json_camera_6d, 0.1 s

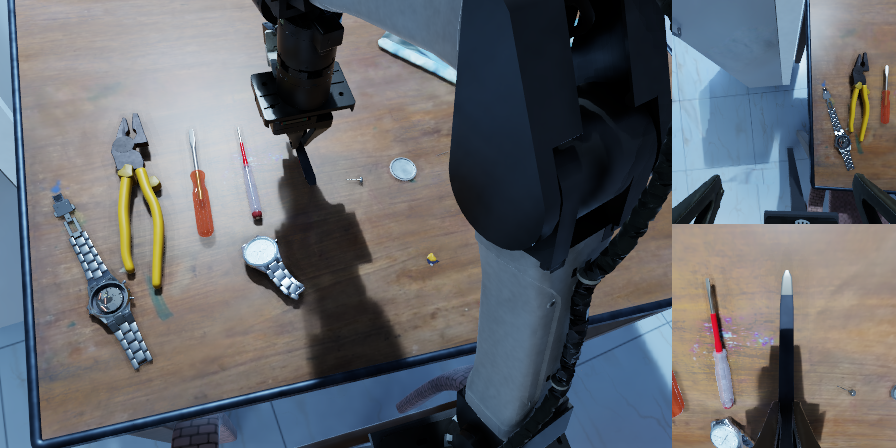R -46 -106 584, -13 44 89, 94 -24 25, 10. L -377 -40 242, -24 2 97, 95 -21 24, 93. Camera 542, 12 -45 -89
{"right": {"position": [-0.046, -0.106, 0.584], "rotation": [-0.324, -0.865, 0.383, 0.938, -0.240, 0.251], "gripper": 0.010}, "left": {"position": [-0.377, -0.040, 0.242], "rotation": [-0.213, -0.977, -0.031, 0.947, -0.214, 0.238], "gripper": 0.093}}

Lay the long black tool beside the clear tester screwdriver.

{"right": {"position": [-0.051, -0.089, 0.605], "rotation": [-0.262, -0.882, 0.392, 0.957, -0.185, 0.223], "gripper": 0.000}, "left": {"position": [-0.377, -0.040, 0.242], "rotation": [-0.213, -0.977, -0.031, 0.947, -0.214, 0.238], "gripper": 0.093}}
